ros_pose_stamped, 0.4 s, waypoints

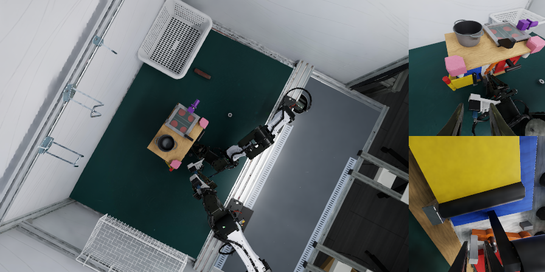R 350 62 70, 99 -11 0, -2 -26 96, 21. L 259 167 224, 77 -39 -50, -45 -89 0, 35. Camera 286 43 1378, 2 -4 -100, -89 -46 0
right_pose: {position: {x: 0.3499, y: 0.0622, z: 0.0699}, orientation: {x: 0.586, y: 0.399, z: 0.537, w: 0.457}}
right_gripper: {position: 0.0212}
left_pose: {position: {x: 0.2586, y: 0.1666, z: 0.2245}, orientation: {x: 0.841, y: -0.202, z: 0.487, w: 0.117}}
left_gripper: {position: 0.0353}

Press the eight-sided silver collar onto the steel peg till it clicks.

right_pose: {position: {x: 0.2965, y: 0.0629, z: 0.0598}, orientation: {x: 0.591, y: 0.411, z: 0.529, w: 0.450}}
right_gripper: {position: 0.0433}
left_pose: {position: {x: 0.2586, y: 0.1666, z: 0.2244}, orientation: {x: 0.842, y: -0.202, z: 0.487, w: 0.117}}
left_gripper: {position: 0.0360}
